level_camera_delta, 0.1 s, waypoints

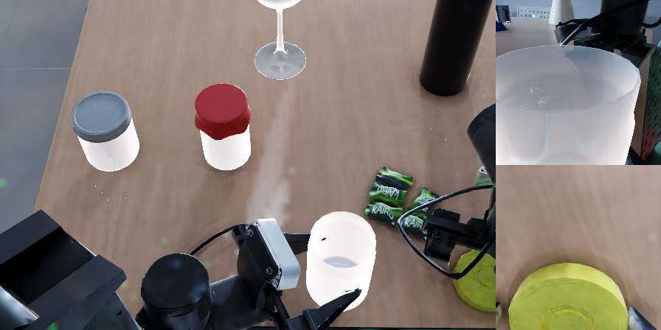R 236 692 334, -1 100 2, 94 2 -35, 86. L 60 653 331, 92 4 39, 39 1 -92, 70. Camera 705, -4 81 59, 100 5 0

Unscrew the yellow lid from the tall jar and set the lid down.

R499472502499500500501 L500500500500499500459
